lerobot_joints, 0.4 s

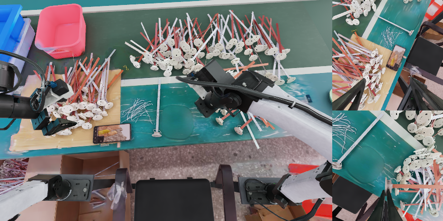R joints 45 103 91 -60 7 3, 302 -128 147, 30 14 -94, 64 -76 10, 3. L joints -1 71 73 -76 27 55, 239 321 218, 25 -46 -85, -86 -50 1, 91. Camera 49 3 708, 37 1 -93, 2 -100 0
{"right_j1.pos": 44.6, "right_j2.pos": 103.0, "right_j3.pos": 90.6, "right_j4.pos": -59.7, "right_j5.pos": 7.3, "right_j6.pos": 2.8, "right_grip.pos": 3, "left_j1.pos": -1.1, "left_j2.pos": 70.7, "left_j3.pos": 73.4, "left_j4.pos": -76.2, "left_j5.pos": 27.1, "left_j6.pos": 54.9, "left_grip.pos": 99}

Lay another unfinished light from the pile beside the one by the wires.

{"right_j1.pos": 49.7, "right_j2.pos": 101.7, "right_j3.pos": 90.0, "right_j4.pos": -58.1, "right_j5.pos": 1.9, "right_j6.pos": -14.1, "right_grip.pos": 0, "left_j1.pos": -1.1, "left_j2.pos": 70.7, "left_j3.pos": 73.4, "left_j4.pos": -76.2, "left_j5.pos": 27.1, "left_j6.pos": 54.9, "left_grip.pos": 100}
